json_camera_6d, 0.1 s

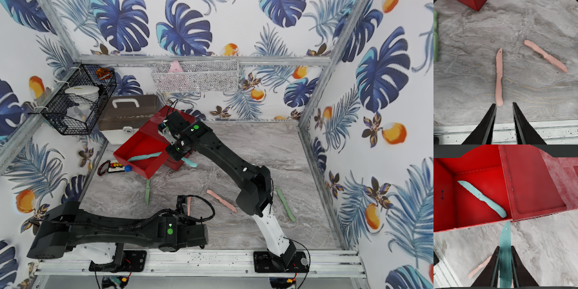R -169 31 802, -43 27 86, 63 -60 50, 18. L -117 299 755, 6 10 99, 100 -3 -5, 29. Camera 872, 0 -63 -78
{"right": {"position": [-0.169, 0.031, 0.802], "rotation": [-0.649, -0.756, -0.092, 0.626, -0.598, 0.500], "gripper": 0.018}, "left": {"position": [-0.117, 0.299, 0.755], "rotation": [-0.023, -0.995, 0.098, 0.998, -0.028, -0.054], "gripper": 0.029}}

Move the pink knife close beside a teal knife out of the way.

{"right": {"position": [-0.169, 0.031, 0.802], "rotation": [-0.649, -0.756, -0.092, 0.626, -0.598, 0.500], "gripper": 0.000}, "left": {"position": [-0.120, 0.293, 0.780], "rotation": [-0.018, -0.996, 0.089, 0.998, -0.023, -0.054], "gripper": 0.038}}
